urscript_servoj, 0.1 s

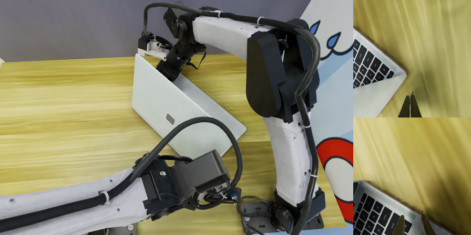R joints 26 135 109 -51 -29 -33, 415 61 41, -4 53 -85, 88 -38 -28, 18. L joints -72 73 34 -27 -6 36, 98 -19 48, 22 -35 -91, -92 24 -31, 0. Camera 7 48 590, 44 -6 -90, -7 -100 3
servoj([0.4528, 2.3585, 1.8950, -0.8926, -0.4991, -0.5828]) # right
rq_move(206) # right
servoj([-1.2586, 1.2821, 0.5875, -0.4750, -0.0963, 0.6303]) # left
rq_move(255) # left

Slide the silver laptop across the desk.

servoj([0.3816, 2.2137, 1.7127, -0.7703, -0.4801, -0.4825]) # right
rq_move(207) # right
